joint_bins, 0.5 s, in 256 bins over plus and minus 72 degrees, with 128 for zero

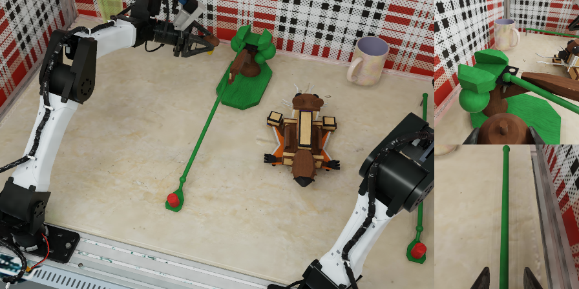R joints -33 109 60 6 -25 -20, 439 -502 68, 79 0 -61, -1 -100 -1, 31. L joints -8 145 121 -9 61 28, 589 78 137, 29 -92 -27, -95 -31 1, 45. Camera -397 -216 952, 62 17 -77, 27 -96 0

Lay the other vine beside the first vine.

129 131 129 130 129 129 86 128 128 128 128 128 128 0
